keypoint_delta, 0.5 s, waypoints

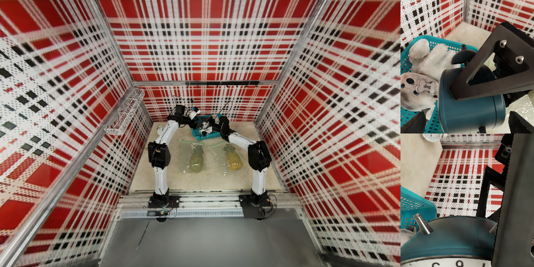R 28 639 641, -81 17 56, -14 -99 10, 88. L -6 614 630, 82 46 34, 43 -13 -89, 86. Camera 883, 0 77 64, 100 0 0

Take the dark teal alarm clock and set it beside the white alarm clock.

R500500500495460504506540496 L520520510501503498493507503
